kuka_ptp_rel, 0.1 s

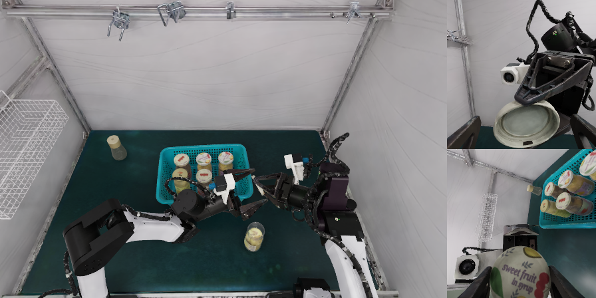R joints -3 49 48 -25 -62 49, 239 -160 316, 47 86 -22, 16 -32 -93, 58. L joints -56 107 54 76 19 -2, 241 -151 311, 22 -90 37, -96 -27 -8, 92. Camera -127 -50 895, 65 -2 -76, -1 -100 1

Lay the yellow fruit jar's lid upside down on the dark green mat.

R: PTP_REL {A1 -0.07, A2 0.01, A3 0.02, A4 -0.06, A5 -0.07, A6 -0.06}
R: GRIP(38.3)
L: GRIP(91.9)
